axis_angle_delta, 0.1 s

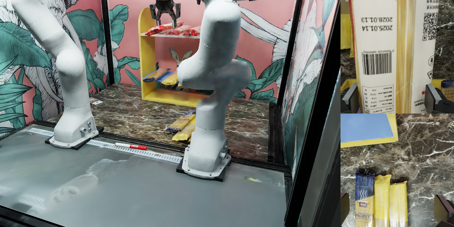R 382 -269 400, 15 0 -99, -15 -99 -2, 85. L 253 -36 477, 13 -5 -99, 5 100 -5, 61. Camera -897 -459 598, 86 30 -41, 33 -94 0

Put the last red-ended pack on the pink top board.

right position: 0.0 0.0 0.0; gripper: 8.5
left position: 2.6 -0.4 1.9; rotation: -0.76 0.39 0.52 0.7; gripper: 2.2
